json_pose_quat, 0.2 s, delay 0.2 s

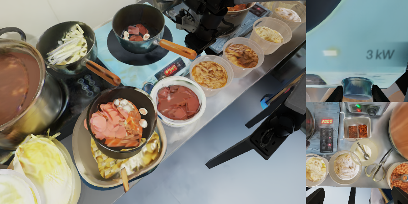R 267 -270 314, 46 2 -89, 1 -100 -1, 92. L 368 249 80, 15 0 -99, 3 -100 0, 41. Camera 111 665 591, 34 -29 -89, -64 -76 0
{"right": {"position": [0.267, -0.270, 0.314], "rotation": [0.008, -0.972, -0.006, -0.236], "gripper": 0.092}, "left": {"position": [0.368, 0.249, 0.080], "rotation": [0.001, 0.997, 0.015, 0.074], "gripper": 0.041}}

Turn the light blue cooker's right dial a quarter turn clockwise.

{"left": {"position": [0.364, 0.247, 0.078], "rotation": [-0.082, 0.976, -0.174, 0.096], "gripper": 0.036}}
